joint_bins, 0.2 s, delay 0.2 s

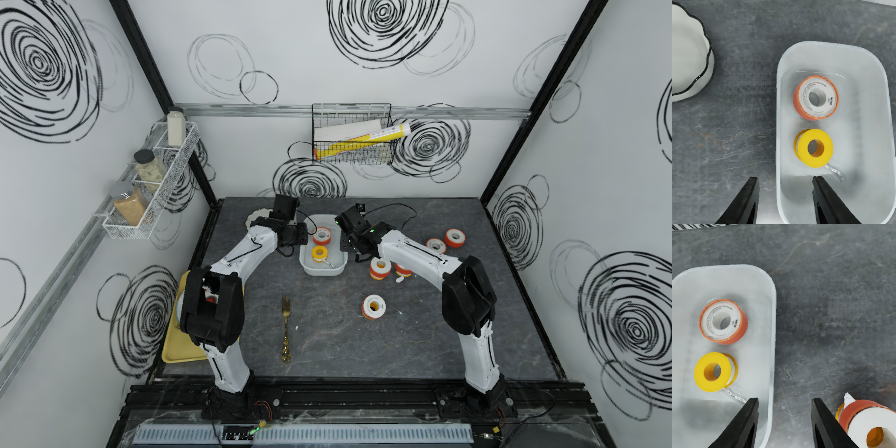R joints 41 120 102 -38 20 38, 438 2 130, 62 9 -78, 0 -99 -11, 40. L joints -15 103 81 -34 0 -17, 448 186 140, 55 -14 -82, 0 -99 17, 40. Camera -132 69 894, 64 -1 -77, 0 -100 1

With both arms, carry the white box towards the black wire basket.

128 128 127 129 128 128 113 128 128 128 128 128 128 113
